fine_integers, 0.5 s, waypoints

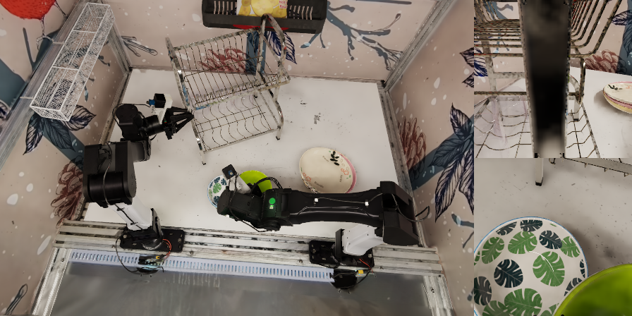R 127 43 151, 58 34 -74, 59 -80 9, 10. L 358 215 215, 44 -90 0, -90 -44 1, 18. Camera -176 32 951, 47 2 -88, 7 -100 1
12700,4301,15110,-26535,-9235,-10622,998,35808,21457,21483,15386,-9524,15223,1813

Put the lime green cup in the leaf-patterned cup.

13289,10753,15886,-26457,-9292,-10749,0,35803,21440,21486,15390,-9520,15226,0
